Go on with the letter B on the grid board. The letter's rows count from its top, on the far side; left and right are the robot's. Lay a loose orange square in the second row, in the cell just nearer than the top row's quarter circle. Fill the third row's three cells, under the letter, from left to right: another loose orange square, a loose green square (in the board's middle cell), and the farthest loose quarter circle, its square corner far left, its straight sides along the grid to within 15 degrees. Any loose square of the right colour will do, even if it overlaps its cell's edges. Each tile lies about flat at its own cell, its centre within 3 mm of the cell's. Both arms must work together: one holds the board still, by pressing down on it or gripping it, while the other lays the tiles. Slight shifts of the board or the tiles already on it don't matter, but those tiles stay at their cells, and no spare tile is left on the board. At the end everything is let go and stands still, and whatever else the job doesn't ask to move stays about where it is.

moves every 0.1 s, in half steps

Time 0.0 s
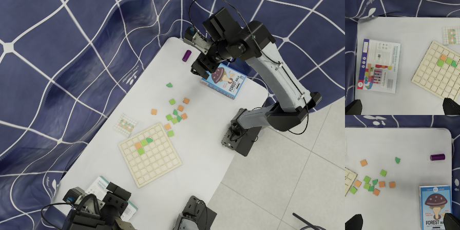C575 R522666342462589525554500584092 L447664227459587526553500585092

R496528494496498494460 L508528507503496497460
R492558486493498489460 L519556513505492493460
R491550488495498490472 L517544511506492496460
R492550486497498490490 L523540513507492498460
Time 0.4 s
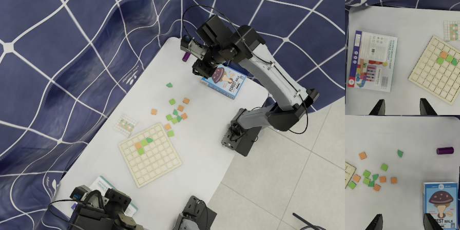C575 R521675340467592520552501585046 L449674228463589526551496586031

R489554490498500493495 L522546516508490501460
R492564486497500490500 L528556517507490498478
R493564485497500490500 L524562515506490496500
R493566485497500490500 L522564515507488498500
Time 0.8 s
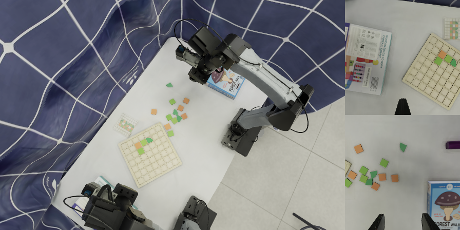C575 R519687338473595516551500586043 L452685231464589528547492588000

R494564487499500491500 L520562514507488498500
R494568487497500490500 L523564513505488498500
R493572489497500490500 L521564512505488498500
R493570489495498490500 L519562511506488496500
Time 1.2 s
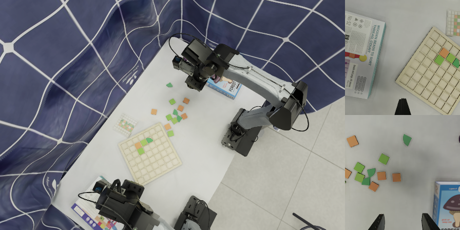C575 R518699335478597513550500587043 L456698233466590529543488589000

R493574489494498487500 L517564511506488496500
R491576488494498487500 L517566512507488498500
R493574489496498488500 L517564511505488498500
R495576490496500488500 L516566510506488496500
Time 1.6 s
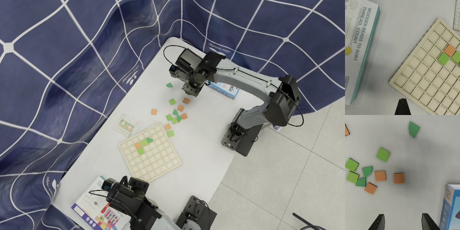C575 R517712333484598508548500588043 L459711235468590530538484591000

R495578490496500488500 L513568511505488498500
R495576490494498487500 L514566509506488496500
R497572490494498487500 L512564507504488495500
R496564492495498490500 L509560505504490495500
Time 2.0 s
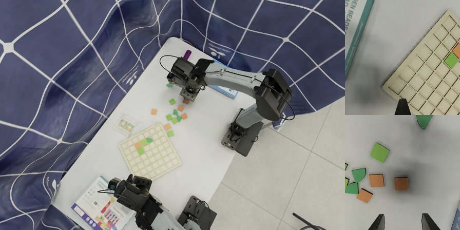C575 R516725332491599504547501588043 L461723237468590531533480592000

R498554495497498490500 L509554505504492495500
R498546495499500491500 L507546505501494496500
R497536497500500494500 L506534507503496497500
R499530497498500493500 L504528506503496497500
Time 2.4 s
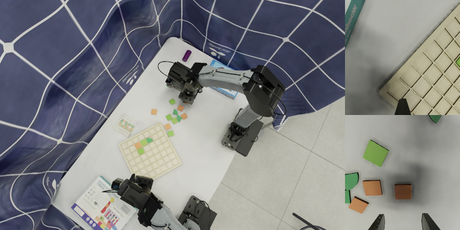C575 R516732331494600502546501589043 L462730237469590531529478593000

R499526497498498493500 L502522505
R498522499 L502518505503496497500
R496520499499498496500 L502516505
R498520499499498496500 L502516505503496497500
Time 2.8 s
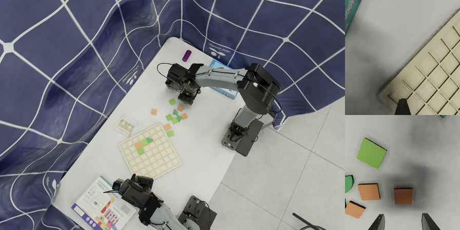C575 R516735331498600500546501589043 L462734237469590531526477594000

R498520499498498493500 L502516505503496497500
R496516499 L502512505
R496508501 L502506505
R493502502 L500502506
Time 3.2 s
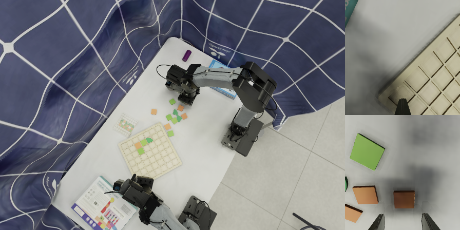C575 R517738330501600498546501589043 L462736237470590530524476594000

R492500504 L500500506
R492500504 L500500506
R492500504 L500498506
R492500504 L502498507
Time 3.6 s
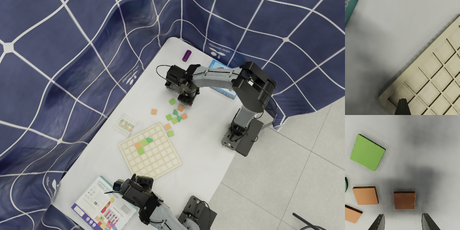C575 R517738330501600499546501589043 L462736237470590531524476594000

R494498504 L502500505
R495498502 L501498504
R495498502
R495498502
R497498503
R497498503
R497498503
R497498503
R497498503
R497498501
R497498501
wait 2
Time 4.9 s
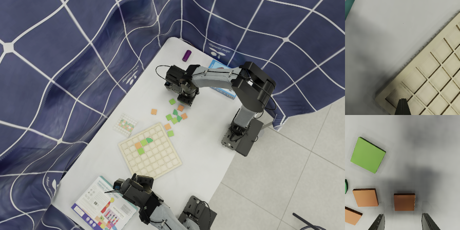C575 R516738331501600500545500589043 L462736237470590531524475594000

R499506504 L500510500
R501514504 L502518501
R503518503 L504524499
R508516501 L506520496
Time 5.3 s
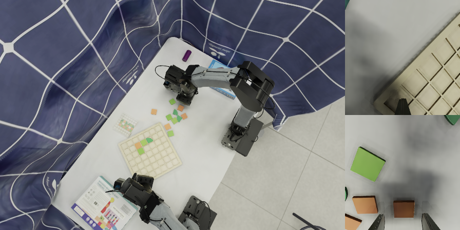C575 R515739332499600501546500589043 L462738238470590532525475594000

R511516498 L504516495
R512516496 L503516497
R515520495 L504520495
R517522494 L506522496
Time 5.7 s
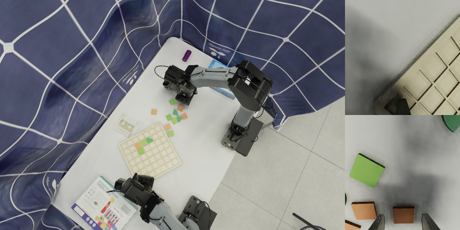C575 R513740332498600501546500589043 L462740238469589532525475594000

R521520490496498494500 L506518496
R523518489496498494500 L509518493
R524516487496498494500 L512518490
R526516488496498492500 L512518490
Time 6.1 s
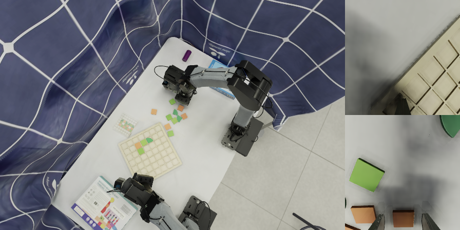C575 R513741333497600502546500589043 L461740239468589533525474593000

R526516486495498492500 L512518490
R526516488495498492500 L512518490498500495500
R521512490496498494500 L512518490498500495500
R515508495 L512518490496500494500
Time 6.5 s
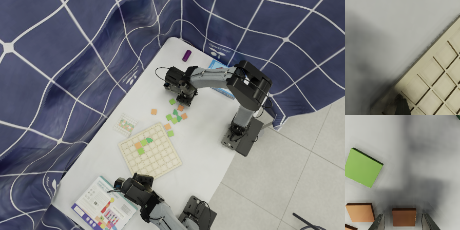C575 R515742332500600500545500589043 L461740239468588534525474593000

R510504497 L513518488496498494500
R504502499 L513518488496498494500
L513518488496500494500
L513518488496500494500
R503500499500500500475 L513518488496500494500
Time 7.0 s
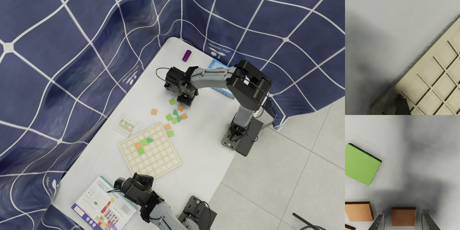C575 R516743331500600500545500590037 L461740239468588534525474593000

R503500499500500500475 L513518488496498494500
R501500498500500500488 L513518488496498494500
R501500498500500500495 L513518488496498494500
R501500498500500500495 L513518488496500494500
R501500498500500500495 L513518488496500494500
R497488503502500505505 L513518488496500494500
R491474507507500509500 L513518488496498494500
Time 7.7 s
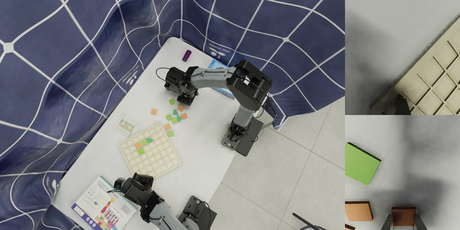C575 R516743331500600500545500590023 L461740239468588534525474593000

R483450513513500517500 L513518488496498494500
R473426520518500526500 L513518488496500494500
R460432494516510521500 L513518488496500494500
R452452463509518510500 L513518488496500494500
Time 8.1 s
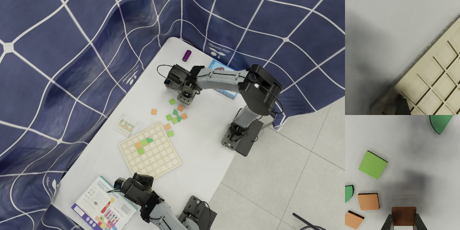C575 R513736331492600506545498589023 L461740239468588534525474593000

R456470458503520503500 L513518488496498494500
R446470457502526505500 L513518488496498494500
R435470455504530508500 L513518488496498494500
R431472445502530505500 L513518488496500494500
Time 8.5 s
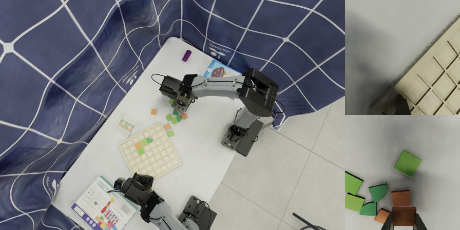C575 R508734321494600506552498586023 L461740239468588534525474593000

R432476441501532504500 L513518488496500494500
R430478440501534504500 L513518488496500494500
R431478439501534504500 L513518488496498494500
R430480436501534504500 L513518488496498494500
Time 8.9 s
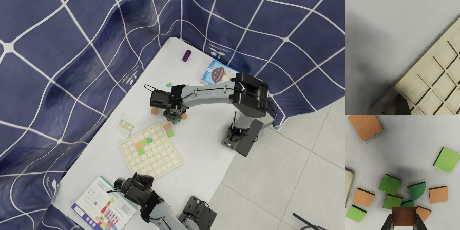C575 R500733310497600505561498579023 L461740239468588534525474593000

R430482434501536504500 L513518488496500494500
R432482437501534504500 L513518488496500494500
R432484435499534504500 L513518488496500494500
R429486432498534506500 L513518488496498494500
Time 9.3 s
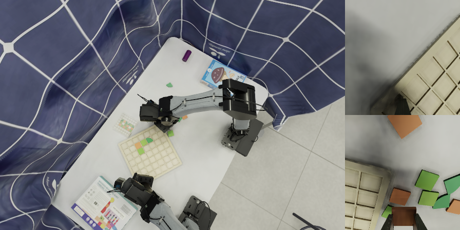C575 R492733299499600504570498571023 L461740239468588534525474593000

R431488428498532506500 L513518488496498494500
R434490425496532505500 L513518488496498494500
R435494423496532505500 L513518488496500494500
R437494428496530505500 L513518488496500494500
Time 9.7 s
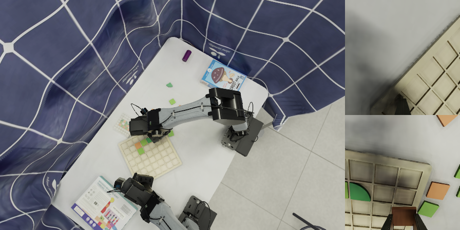C575 R484734288500600504578497562023 L461740239468588534525474593000

R452492444496524505500 L513518488496500494500
R458496453494524504500 L513518488496498494500
R460498458495522502500 L513518488496498494500
R461500456495520502500 L513518488496498494500
